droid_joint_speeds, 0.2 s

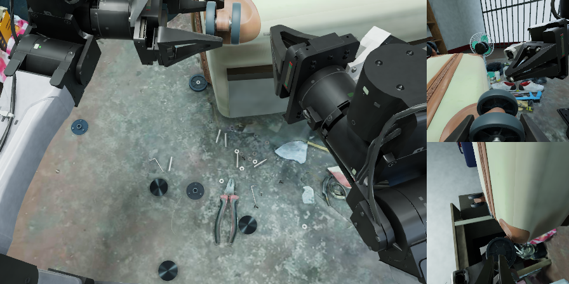R joints 23 65 83 -31 -4 93, 331 -78 537, 86 44 -25, -26 -3 -96, 8. L joints -9 93 88 5 80 7, 358 4 524, 1 -100 -2, -99 -1 -11, 52. Camera 57 -16 913, 34 2 -94, 6 -100 0

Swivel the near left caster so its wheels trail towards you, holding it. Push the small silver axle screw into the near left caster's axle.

[0.00, 0.00, 0.00, 0.00, 0.00, 0.00, 0.99, 0.00, 0.00, 0.00, 0.00, 0.00, 0.00, 0.51]
